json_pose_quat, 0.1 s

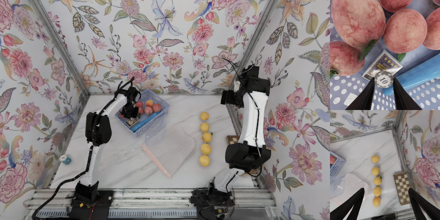R 372 -403 317, 46 -10 -88, -23 -97 0, 92. L 470 160 59, 9 0 -100, -5 -100 -1, 38. Camera -139 -56 880, 64 -1 -77, 0 -100 0
{"right": {"position": [0.372, -0.403, 0.317], "rotation": [0.025, 0.964, -0.111, 0.242], "gripper": 0.092}, "left": {"position": [0.470, 0.160, 0.059], "rotation": [0.002, -0.999, 0.026, -0.044], "gripper": 0.038}}

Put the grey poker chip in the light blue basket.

{"right": {"position": [0.372, -0.403, 0.316], "rotation": [0.025, 0.964, -0.111, 0.241]}, "left": {"position": [0.470, 0.164, 0.044], "rotation": [0.013, -0.999, 0.031, -0.035], "gripper": 0.027}}
